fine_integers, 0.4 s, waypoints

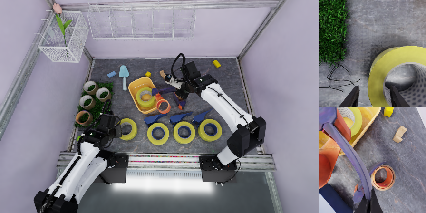R 378 -75 170, 35 34 -87, 88 -43 19, 3. L 170 283 58, 36 5 -93, 14 -99 0, 46. Camera 0 0 851, 38 3 -93, 2 -100 -3
37785,-7543,16991,-24673,-16147,-7622,314,16985,28281,5787,-30527,-2142,-5671,4638

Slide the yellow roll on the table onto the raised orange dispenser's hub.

37781,-7551,16989,-24680,-16145,-7605,0,17260,28114,4085,-30535,-2199,-5888,4587
